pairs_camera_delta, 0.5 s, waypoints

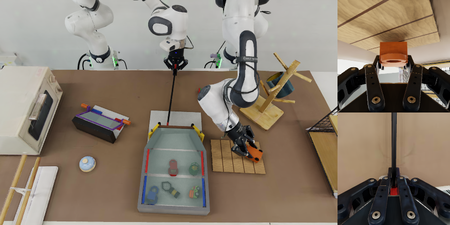R 34 -218 1182, -4 69 72, -99 -10 5, 9. L 353 166 911, 65 71 28, 55 -69 46, 49. Camera 886, 1 -58 -82

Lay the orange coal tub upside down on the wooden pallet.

R: position x=+0 y=+0 z=+0 grip=-9 | L: position x=-4 y=+23 z=+1 rotation rx=-3.0 ry=+2.4 rz=+0.7 grip=-40
